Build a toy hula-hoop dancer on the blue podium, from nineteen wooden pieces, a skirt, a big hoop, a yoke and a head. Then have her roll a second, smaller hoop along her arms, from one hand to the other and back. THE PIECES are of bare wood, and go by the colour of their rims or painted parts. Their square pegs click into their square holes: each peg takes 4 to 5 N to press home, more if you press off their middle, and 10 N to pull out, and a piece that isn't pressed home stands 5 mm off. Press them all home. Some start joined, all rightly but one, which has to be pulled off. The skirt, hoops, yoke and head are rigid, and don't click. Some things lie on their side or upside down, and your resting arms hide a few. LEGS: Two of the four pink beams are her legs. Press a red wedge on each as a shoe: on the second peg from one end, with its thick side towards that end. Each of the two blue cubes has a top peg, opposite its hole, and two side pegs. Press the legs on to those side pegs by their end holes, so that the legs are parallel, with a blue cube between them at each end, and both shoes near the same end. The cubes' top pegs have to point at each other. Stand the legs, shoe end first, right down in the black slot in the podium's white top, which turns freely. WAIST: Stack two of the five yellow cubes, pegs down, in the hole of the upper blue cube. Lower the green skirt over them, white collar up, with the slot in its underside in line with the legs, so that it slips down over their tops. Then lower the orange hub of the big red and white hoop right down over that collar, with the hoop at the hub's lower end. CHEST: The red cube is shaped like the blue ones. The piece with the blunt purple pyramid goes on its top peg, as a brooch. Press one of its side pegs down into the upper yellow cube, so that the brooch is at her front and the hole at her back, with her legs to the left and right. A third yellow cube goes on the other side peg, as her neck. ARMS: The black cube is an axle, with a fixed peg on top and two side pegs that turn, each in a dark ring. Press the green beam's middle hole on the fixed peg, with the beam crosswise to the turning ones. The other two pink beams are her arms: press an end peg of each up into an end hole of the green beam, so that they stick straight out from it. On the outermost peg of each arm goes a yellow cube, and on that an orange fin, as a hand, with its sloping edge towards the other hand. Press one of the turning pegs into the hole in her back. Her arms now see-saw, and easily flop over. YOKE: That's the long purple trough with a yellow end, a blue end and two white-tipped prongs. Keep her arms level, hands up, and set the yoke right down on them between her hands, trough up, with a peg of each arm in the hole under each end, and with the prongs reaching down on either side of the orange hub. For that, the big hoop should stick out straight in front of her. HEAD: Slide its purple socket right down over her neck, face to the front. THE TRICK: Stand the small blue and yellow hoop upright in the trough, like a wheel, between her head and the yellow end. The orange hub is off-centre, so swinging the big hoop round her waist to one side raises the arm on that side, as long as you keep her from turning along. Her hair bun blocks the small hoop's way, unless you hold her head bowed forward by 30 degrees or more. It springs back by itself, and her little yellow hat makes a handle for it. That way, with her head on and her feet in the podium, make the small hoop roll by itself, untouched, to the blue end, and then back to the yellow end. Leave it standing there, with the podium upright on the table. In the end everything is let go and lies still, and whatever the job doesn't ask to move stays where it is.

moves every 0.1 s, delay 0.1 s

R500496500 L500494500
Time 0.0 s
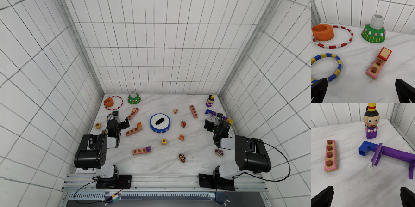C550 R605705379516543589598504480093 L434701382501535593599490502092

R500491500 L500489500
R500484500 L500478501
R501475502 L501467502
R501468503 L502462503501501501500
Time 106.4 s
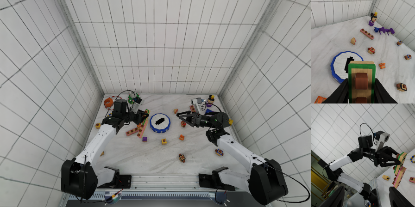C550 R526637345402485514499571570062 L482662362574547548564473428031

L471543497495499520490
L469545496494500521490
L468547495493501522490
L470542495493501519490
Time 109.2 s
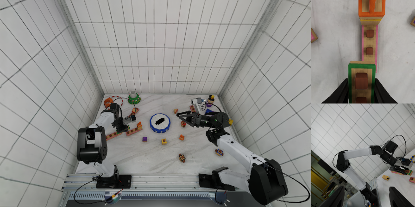C550 R526637345402485514499571570062 L441708362524596517544505410031

L496517482491499501490
L497515481491499501490
L497514481491499501490
L497513481491499501490
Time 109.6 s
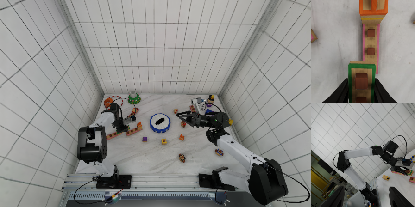C550 R526637345402485514499571570062 L441709363524596517543505410031

L497513481491499501490
L497513480491499501490
L497513480491499501490
L497513480491499501490
L497512481491499501490
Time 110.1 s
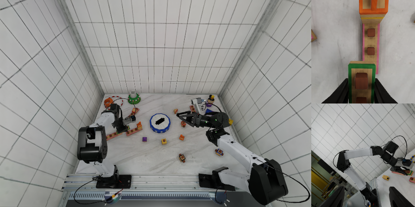C550 R526637345402485514499571570062 L441709362523596517543506410031

L497512481491499500490
L497512481491499500490
L497512481491499500490
L497512481491499500490
L498512481491499500490
L498510484492499500490
L499509485492499500490
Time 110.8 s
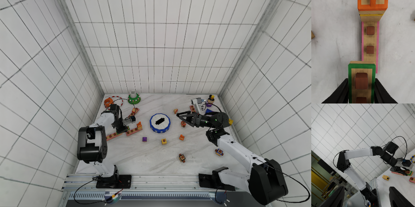C550 R526637345402485514499571570062 L441710362523596517543505410031

L499509485492499500490
L499509485492499500490
L499508485493499500490
L499508486493499500490
L499507487494499501490
L499506489494499501490
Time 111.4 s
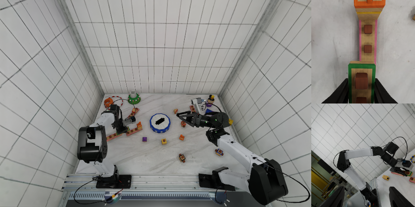C550 R526637345402485514499571570062 L441711361523596515543503410031

L499506489495499501490
L499506489495499500490
L499506490495499500490
L499506490495499500490
L499505490495499500490
L499505490495499500490
L499505490495499500490
L499505491495499500490
L499505491495499500490
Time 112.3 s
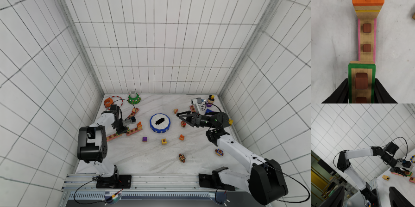C550 R526637345402485514499571570062 L440711360523596514544503410031

L499505492496499500490
L499504493497499500490
L499503493497499500490
L499503494497499500490
L499503494
L499503494
L499503494
L499503494
L501505495
L502506495
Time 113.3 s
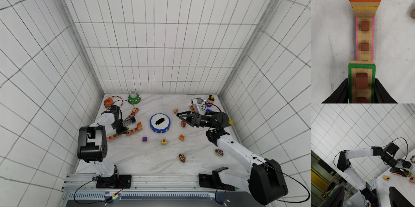C550 R526637345402485514499571570062 L440712359523597512544501410031

L503507497499499500490
L503508499
L503506501
L503505503
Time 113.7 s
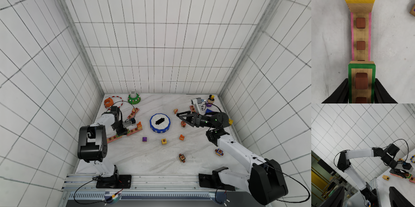C550 R526637345402485514499571570062 L440713358523597511544499410031

L502504502
L502504502
L502504501
L502503502
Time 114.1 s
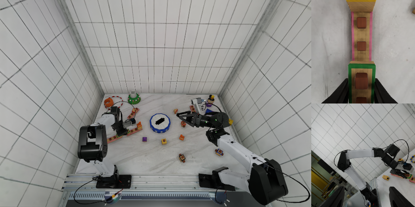C550 R526637345402485514499571570062 L440714358523597511544500410031

L502503501
L502503501
L502503501
L502502501
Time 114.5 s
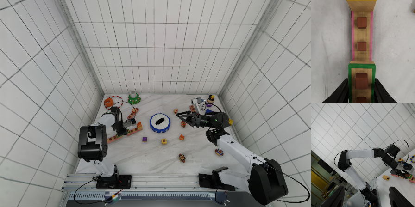C550 R526637345402485514499571570062 L440715358523597511544500410031

L503502501
L503502501
L502502501
L502502501
L502502500
L502501500
L502501500
L502501501
L502501501
L502501501
L502501501
L502501501
L502501501
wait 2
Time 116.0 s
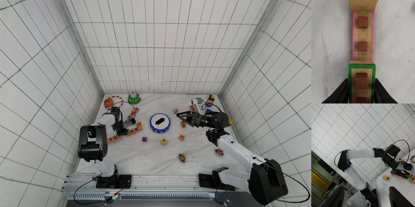C550 R526637345402485514499571570062 L440715359523597512545500411031

hold
hold
hold
L501501500
L501502500
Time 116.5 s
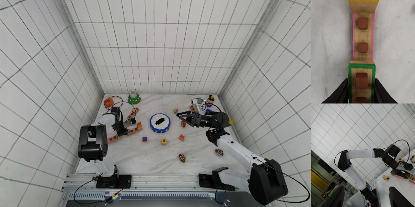C550 R526637345402485514499571570062 L441715359523597512545500411031

L501503499
L501503499
L501503499
L501503500
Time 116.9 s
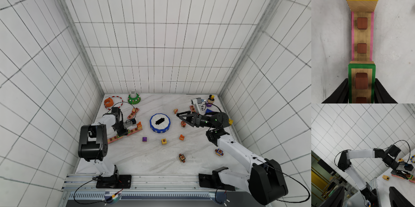C550 R526637345402485514499571570062 L441716359523597512545500411031

L501504500
L500504500
L500504500
L499510497499500500490
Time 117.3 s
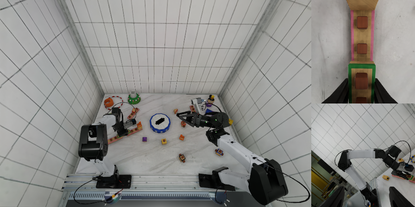C550 R526637345402485514499571570062 L441717358523597512545500411031

L498515493497500501490
L497517489495500502490
L496518485493500502490
L496514486493500502490
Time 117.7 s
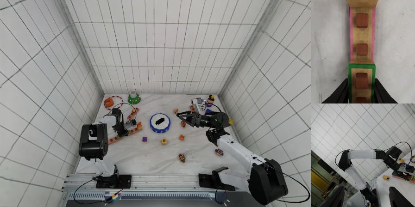C550 R526637345402485514499571570062 L441719358523597512545500411031

L496514486493500502490
L496514486494500502490
L496514486493500502490
L496514486493500502490
L496514486493500502490
L498502493497500501490
L500490501501501499490
L500490501
L500491501
L500494501
L500497501
L500500501
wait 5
R505494504499504500500 L501500500500501500525
R510488509499508501500 L501500500500501500525
R519477515499514502500 L499494500500500499522
R525467519500518504500 L496489499
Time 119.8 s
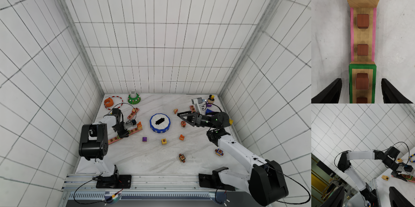C550 R527637346403486518502573569062 L441719359523597512545501411054

R520470515501515503500 L497489499
R523468516501517504500 L498480499
R527468520499519504500 L497471501
R534462523499523505500 L503461501502501500500
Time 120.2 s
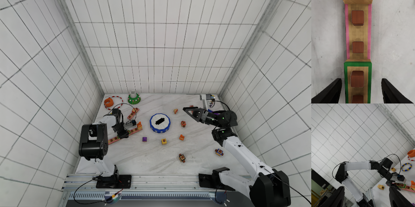C550 R534628350407483533510573568062 L441718357523597509545498411054

R537457523500525506500 L509455500502502501500
R532462518499522505500 L521456497500504502500
R529469516499520504500 L530460494497504502500
R521480513498514503500 L526469492496502502500
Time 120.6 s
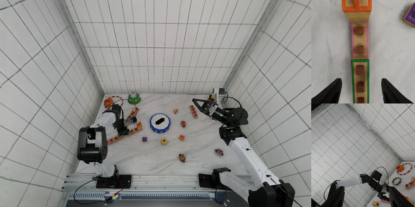C550 R545617356418478552522573565062 L444708358523597510541500409054

R515486510498511502500 L526473490496501503500
R511488506499508502500 L528475489496501505500
R509487503501506501500 L528475491497501505500
R507487501502505501500 L533476492497501505500
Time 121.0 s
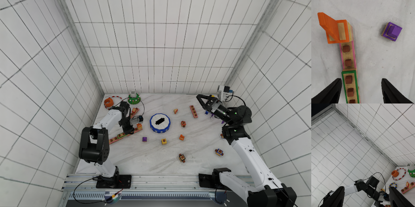C550 R549615359424478561526576560062 L455702356521598505535497406054

R505488499503503500500 L532480492497500505500
R503489497503502500500 L529485492497500506500
R502489497503502500500 L532489491496500506500
R502488496503502500500 L532491491496500507500
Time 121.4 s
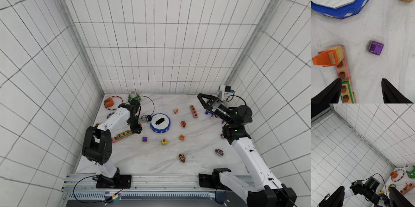C550 R550615360425478563527576559062 L467697354518598502530497405054

R502488496503502500500 L530492492497500506500
R502488496504501500500 L532493492498500507500
R501488496504501500500 L533495491499500507500
R501487496504501500500 L533496492499500507500
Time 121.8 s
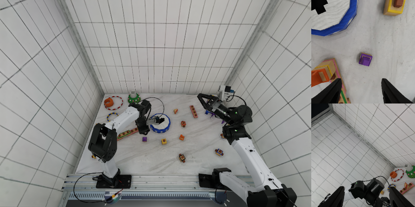C550 R550615360426479563527577558062 L479696352514599499525495403054

R501488496504501500500 L534499491500501507500
R501487496504501500500 L534501492500500507500
R501487496504501500500 L532502492501500507500
R501488496504501500500 L533505492501501506500
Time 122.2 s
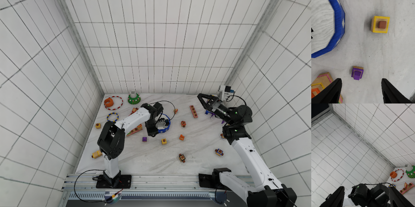C550 R550615360426479563527577558062 L492697348508600497520495402054

R501488496504501500500 L532508491502501506500
R501488496504501500500 L528508493502500506500
R501488496504501500500 L524511495502500505500
R501488496504501500500 L518511498503499504500
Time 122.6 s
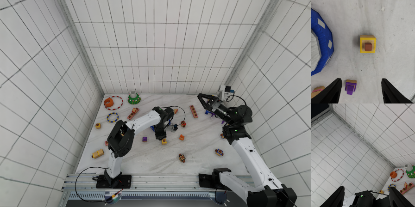C550 R550615360426479563527577558062 L504701344503600496515496401054

R501489496504501500500 L514511500503498503500
R501492497 L512507502504498502500
R500496498 L510507503504499501500
R500498499 L508506504504499501500
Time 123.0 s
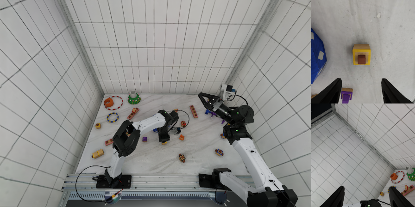C550 R551612359426477563528575560062 L507706342500600496514496401054

R500498499 L506506504503499500500
R500498499 L504507503
R500498499 L503508502
R500498499 L501510500
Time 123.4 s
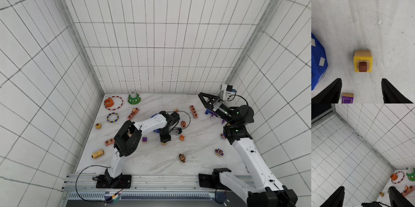C550 R551612359426477563528575560062 L510708343501600498514498401054

R500498499 L500511499501499503500
R500498499 L499508499501499503500
L499505500
L498502500
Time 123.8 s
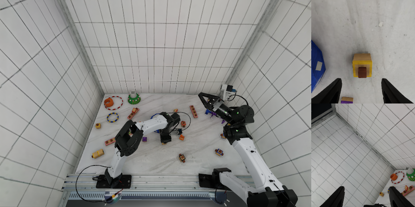C550 R551612359426477563528575560062 L511710343501600498514498401054

L497502500
L497502500
L497502500
L497501500
L497501500
L497501500
L497501500
L497501500
L497501500
L497501499
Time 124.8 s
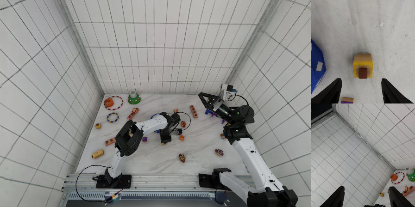C550 R551612359426476563528574561062 L511710343501600499514499401054

L498501499
L498501499
L498501499
L498501499
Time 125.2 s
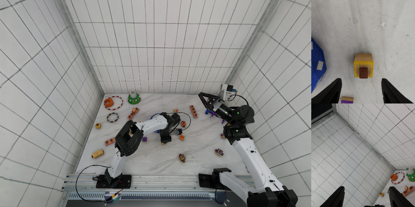C550 R551612359426476563528574561062 L510711343500600500515500401054

L499508498
L499514498
L499514498
L501514500
L502511501500499499500
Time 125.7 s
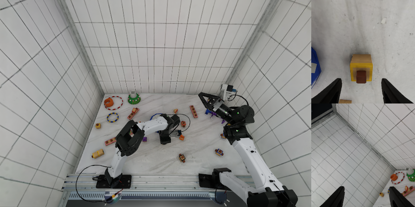C550 R551612359426476563528574561062 L510714342498600499515499401054

L502511501
L502509501
L502509501
L502509501
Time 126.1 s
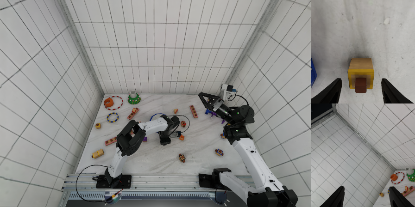C550 R551612359426476563528574561062 L510717342499600499515499401054

L501510501
L501510501
L501507501
L501504501
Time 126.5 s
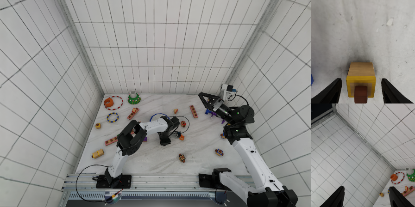C550 R551612359426476563528574561062 L510720342499600499515499401054

L501502501
hold
hold
hold
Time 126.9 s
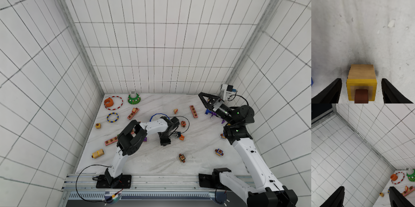C550 R551612359426476563528574561062 L510720343499600499515499401054

L499501500500500499460
L499500501500500499460
L499499501500500499464
L500498501500500499470
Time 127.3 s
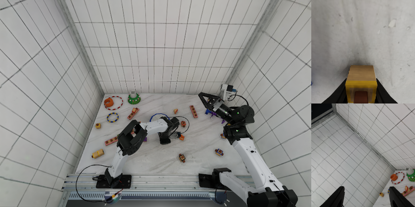C550 R551612359426476563528574561062 L510721342499600499515499401031

L500498500500500499470
L500499500500500499470
L500492500
L500485500
L499475501
L497464501
L492456503
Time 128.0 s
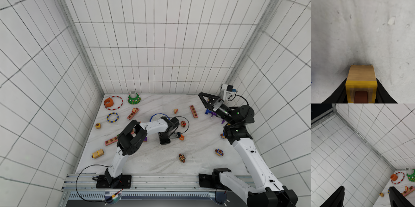C550 R551612359426476563528574561062 L509720342498600498515499401031

L485452505501499498490
L472453507502497497490
L464456509502497497490
L468466507502498498490
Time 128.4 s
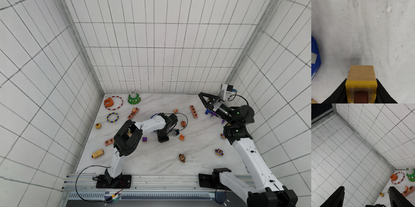C550 R551612359426476563528574561062 L505711343498600498519499402031

L463474503
L460480501500500499490
L457482501500500499490
L456479503501499498490
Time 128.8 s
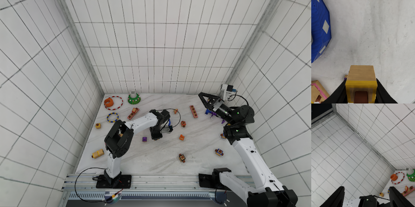C550 R551612359426476563528574561062 L495707345498600498522498402031

L458479503502499498490
L460481501
L458483500502500498490
L456484500502500499490
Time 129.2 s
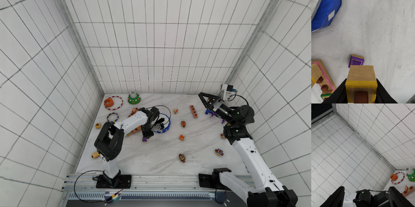C550 R551612359426476563528574561062 L480704346498600498527498404031

L458485500
L458485500502500499490
L457486499502500499490
L459487497
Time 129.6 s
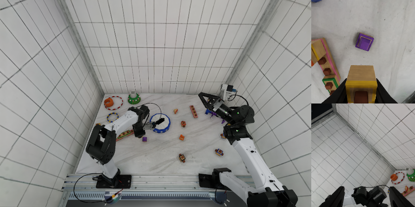C550 R551612359426476563528574561062 L466702347499600498532498405031

L458488497502501499490
L457489496502501499490
L461490496
L461490495502501499490
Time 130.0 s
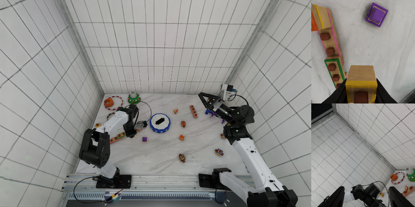C550 R551612359426476563528574561062 L454701347499600498536498407031

L461491495502502500490
L466491495
L464492494502502500490
L462493493502502500490
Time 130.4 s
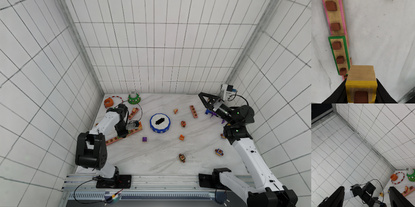C550 R551612359426476563528574561062 L441701346499600498539498408031

L467493493
L466493494502501500490
L464494495
L468494495502501500490
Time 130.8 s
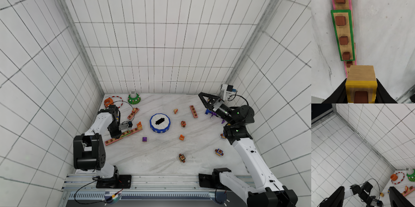C550 R551612359426476563528574561062 L429701345499600497542497409031

L466497495502501500490
L467499495503502500490
L470500495502502500490
L474503496502502500490
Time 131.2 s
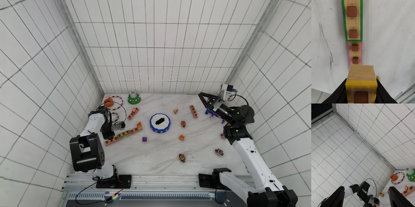C550 R551612359426476563528574561062 L420702343500600497545498411031

L480505498502503500490
L481508497
L485506498
L490506499501503500490
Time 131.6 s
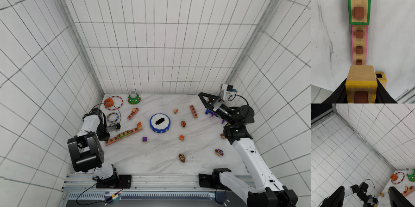C550 R551612359426476563528574561062 L411704342500600498547498412031

L493506500
L494506499
L494506499
L494504500
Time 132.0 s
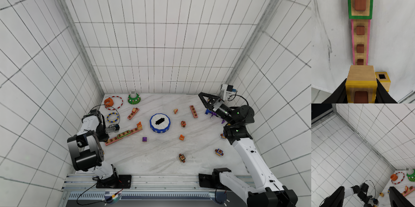C550 R551612359426476563528574561062 L410707341500600498546498411031

L495505500
L496505500
L497504499
L497501499
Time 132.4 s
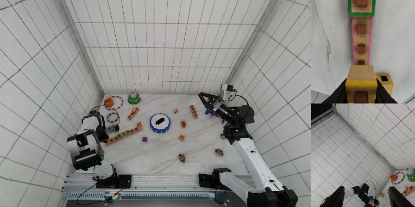C550 R551612359426476563528574561062 L409709341500600498546498411031

L497499499
L497498499
L498498499
L498498499
